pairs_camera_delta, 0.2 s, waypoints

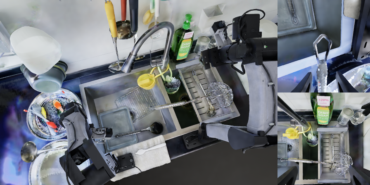R 289 -141 690, -12 -12 99, 96 -27 8, 92. L -227 240 827, 3 65 76, 16 74 -65, 43. Camera 908, 0 -34 -94

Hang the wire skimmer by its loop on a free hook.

L: position x=+3 y=-1 z=+4 rotation rx=+1.4 ry=+1.0 rz=-0.4 grip=-3
